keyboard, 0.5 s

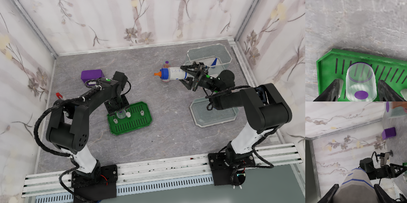R 112 649 483, -93 -10 36, -19 96 -21, 53. L -186 825 382, -4 100 4, 89 1 46, 56. Camera 872, -2 89 47, 100 2 0

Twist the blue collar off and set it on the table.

R> x12 L> d18 r100 s22 i10 e15 l19 z20
